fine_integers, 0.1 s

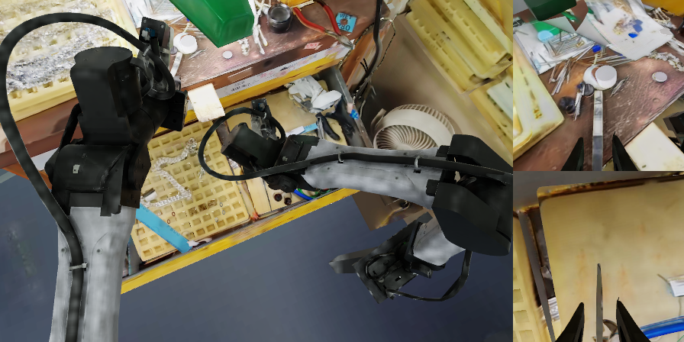R 382 -155 60, 55 -17 -82, -36 -93 -5, 29. L 487 -42 289, 63 -54 -56, -71 -70 -11, 24. Camera 158 6 756, 25 -17 -95, -54 -84 1
38179,-15471,6005,28842,-5559,9170,2919,48682,-4217,28896,23302,-10571,13053,2430

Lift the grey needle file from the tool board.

38470,-15448,5108,28892,-5116,8973,2922,48597,-4076,29131,23391,-10486,13057,2484
